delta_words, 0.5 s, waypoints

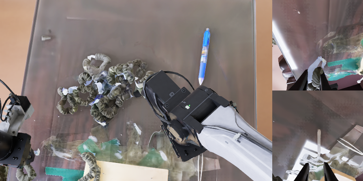R 71 789 119, -1 100 0, 45 0 -89, 27. L -274 802 83, 23 97 -12, 96 -24 -14, 21. Camera 840, -3 96 28, 100 4 0

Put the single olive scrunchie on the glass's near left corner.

R right 3 down 1 near 3 tipright 1 close 1 L left 1 down 11 near 16 tipnear 5 cw 1 close 5
